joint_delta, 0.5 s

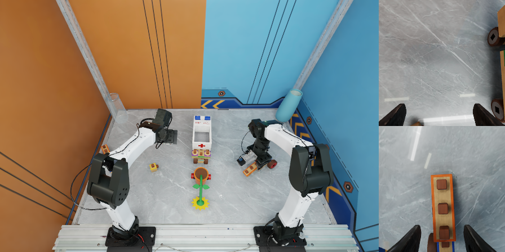R joints 9 106 78 -70 1 -106, 302 -264 70, -12 -5 -99, 90 42 -13, 55. L joints -20 99 78 -39 -7 -14, 413 184 136, 51 -4 -86, -7 -100 1, 84. Camera -135 58 871, 65 1 -76, 0 -100 -1

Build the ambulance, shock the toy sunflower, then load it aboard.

R499502498499474483501 L500500500500500500499
